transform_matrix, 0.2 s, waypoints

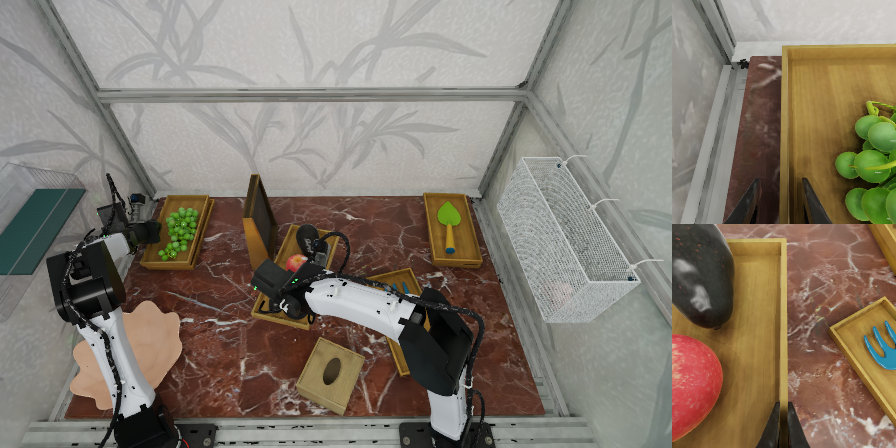R 310 -30 146, 66 -22 -72, -27 -96 5, 6. L 581 505 41, 79 1 -61, 2 -100 0, 29. Camera -122 -61 886, 64 0 -77, -1 -100 0
right matrix: 0.702 -0.267 0.660 0.310 -0.155 -0.962 -0.224 -0.030 0.695 0.055 -0.717 0.146; gripper: 0.006
left matrix: 0.615 0.018 0.789 0.581 0.011 -1.000 0.014 0.505 0.789 0.000 -0.615 0.041; gripper: 0.029

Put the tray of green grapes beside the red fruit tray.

right matrix: 0.678 -0.142 0.722 0.379 -0.128 -0.989 -0.075 -0.030 0.724 -0.042 -0.688 0.161; gripper: 0.000
left matrix: 0.617 0.013 0.787 0.581 0.008 -1.000 0.011 0.503 0.787 0.000 -0.617 0.038; gripper: 0.028
